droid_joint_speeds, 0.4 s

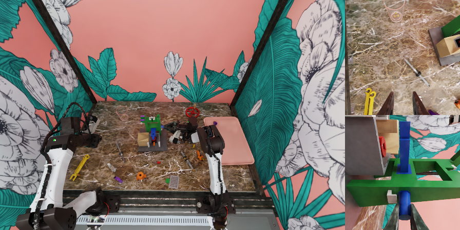R joints 15 135 68 66 -70 -91, 432 -24 98, 9 100 0, 0 0 100, 16. L joints 11 61 65 -60 12 18, 270 323 221, 57 -10 -82, -18 -98 0, 28. Camera -122 -60 910, 63 -1 -78, 1 -100 2

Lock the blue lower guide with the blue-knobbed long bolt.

[0.00, -0.12, 0.03, -0.47, 0.00, 0.36, 1.00, 0.00, 0.00, 0.00, 0.00, 0.00, 0.00, 0.70]
